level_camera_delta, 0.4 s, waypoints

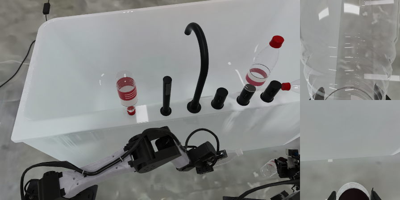R 621 1078 346, -1 59 80, 100 -2 3, 39. L 235 970 316, 59 77 22, 18 14 -97, 58. Camera 1285, -3 83 56, 100 4 0

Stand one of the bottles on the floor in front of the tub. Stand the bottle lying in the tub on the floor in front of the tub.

R491504495502500504490 L496512492500499501489
